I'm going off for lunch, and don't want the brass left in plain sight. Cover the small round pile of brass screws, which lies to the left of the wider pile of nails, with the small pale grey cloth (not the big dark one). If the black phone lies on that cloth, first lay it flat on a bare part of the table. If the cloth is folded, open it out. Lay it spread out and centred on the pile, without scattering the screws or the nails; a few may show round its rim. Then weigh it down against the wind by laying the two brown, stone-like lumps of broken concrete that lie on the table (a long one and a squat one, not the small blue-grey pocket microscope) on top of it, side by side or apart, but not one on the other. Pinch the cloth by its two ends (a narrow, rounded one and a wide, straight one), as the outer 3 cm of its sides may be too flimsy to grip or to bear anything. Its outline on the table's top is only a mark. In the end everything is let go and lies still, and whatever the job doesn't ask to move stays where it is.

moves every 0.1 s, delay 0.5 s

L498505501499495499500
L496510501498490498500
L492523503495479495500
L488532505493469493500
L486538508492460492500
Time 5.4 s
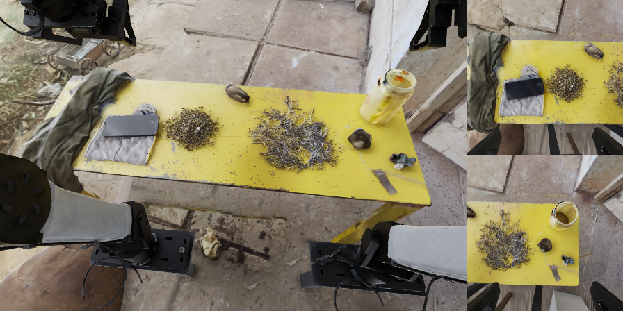C559 R581562332504588548599501490095 L445564346505589545599500489095

L483540510492455491500
L482543512492452491495
L481544511492450491495
L481543510492449492500
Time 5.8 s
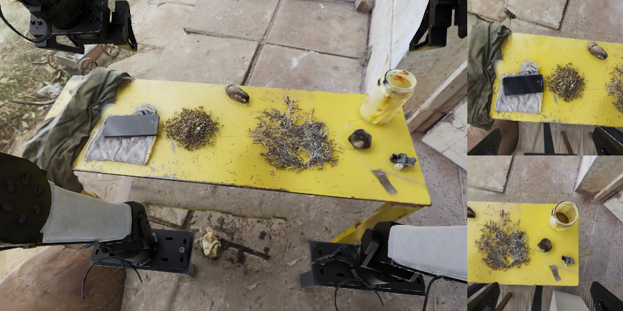C559 R581562332504588548599501490095 L444571345502592540600495504095

L480543509492449492500
L479544508492448492500
L479545506491448492500
L480545506490448492500
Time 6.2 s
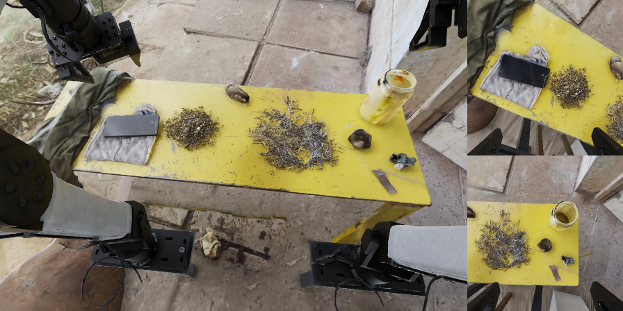C559 R581562332504588548599501490095 L440585347496596528588490546090

L481545505490449492500
L482546504491454492500
L485546502492459493500
L488545501494470494500
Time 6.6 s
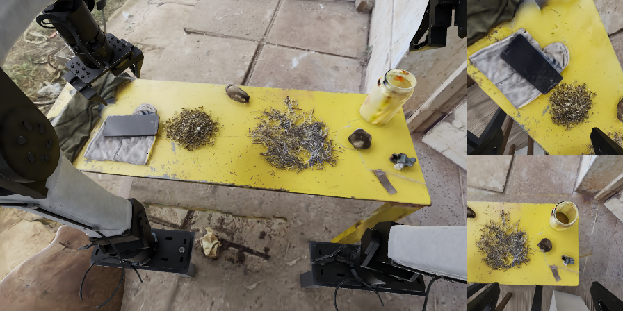C559 R581562332504588548599501490095 L435599350495599514556491582090

L491544501496480496500
L494535500498488498500
L495526501499493499500
L497514500499496499500
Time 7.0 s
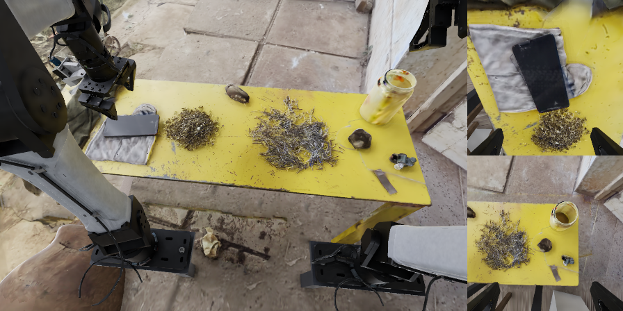C559 R581562332504588548599501490095 L429614353498600503513498599090

L497508498499497499500
L498506495497498499500
L499506493497498499500
L500506492496498499500
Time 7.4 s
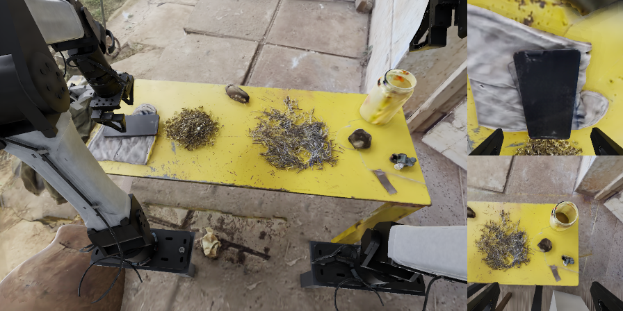C559 R581562332504588548599501490095 L427625353501600500498500600090

L500505491496498499500
L500505492496499499500
L501503493497499499500
L501502494
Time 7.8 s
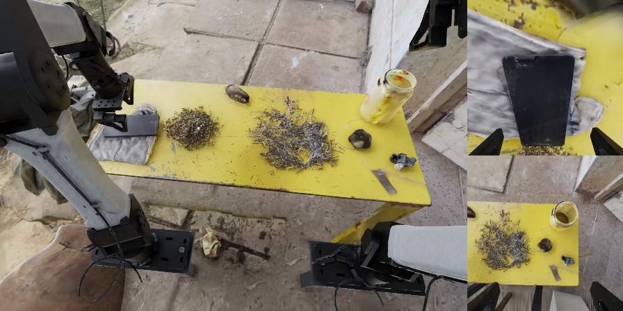C559 R581562332504588548599501490095 L426626355500600502497498600090

L501501496
L501500498
hold
hold
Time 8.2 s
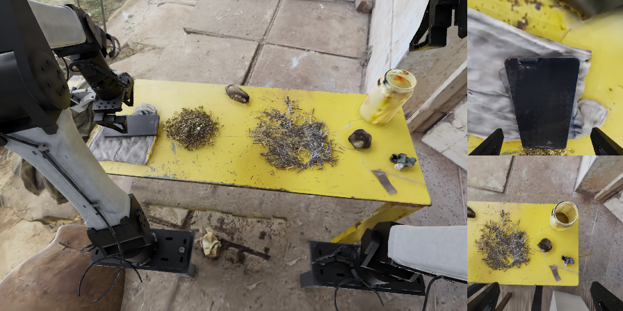C559 R581562332504588548599501490095 L426627354501600500496500600090

hold
hold
L500504501500500500493
L500508502500500500493
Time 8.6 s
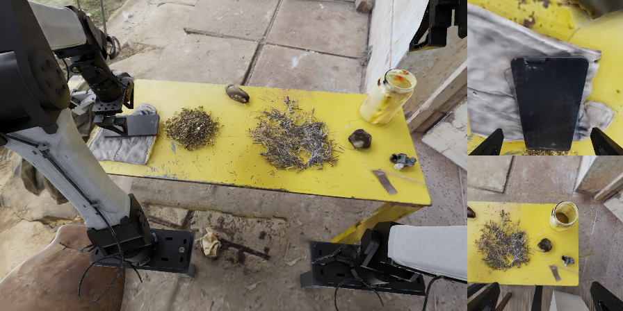C559 R581562332504588548599501490095 L426627353501600499496501600090

L500515502
L500521504
L499518505
L499512507
L499506507503500501500
L499503507503500501500
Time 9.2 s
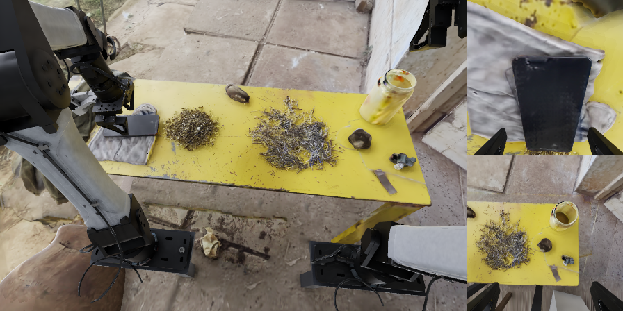C559 R581562332504588548599501490095 L426629352502600498496502600084

L499503505
L499503505
L499503505502501501475
L499503505502501501475
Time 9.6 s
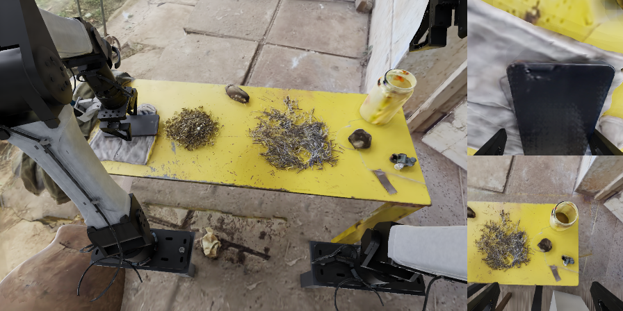C559 R581562332504588548599501490095 L426633352502600497496503600084

L500502502501501501487
L500502501500501500490
L500502501500501500490
L500502500500500500490
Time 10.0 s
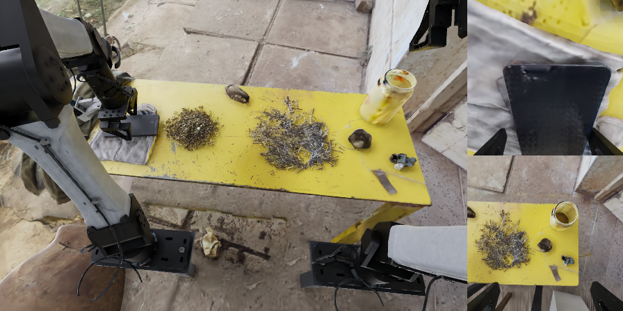C559 R581562332504588548599501490095 L426633353502600498495502600072

L500498501
L500493501
L500484502
L500475504
L500471504
L500470504
L500476502
L500480501
L500482501
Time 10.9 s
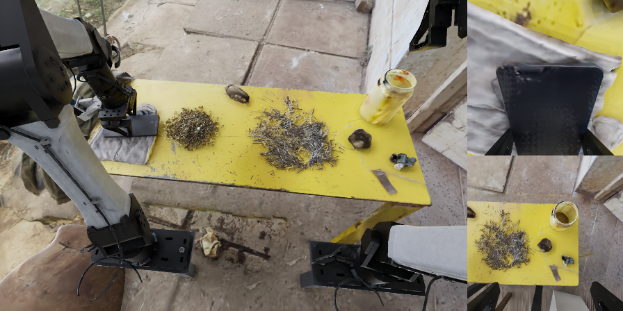C559 R581562332504588548599501490095 L426633353502600498495502600069

L500482502
L499482504
L499483504
L499484504503500501490
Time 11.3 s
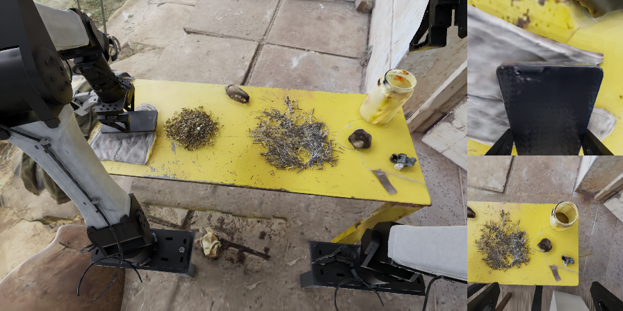C559 R581562332504588548599501490095 L426630354502600497495503600069

L500489501
L500491500
L500494501
L500498502
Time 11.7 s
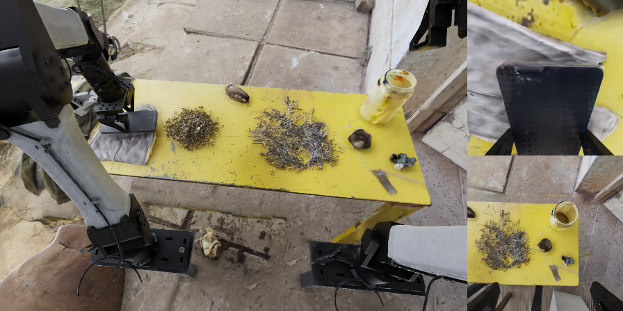C559 R581562332504588548599501490095 L426628354502600497495503600069

hold
hold
hold
L503501511
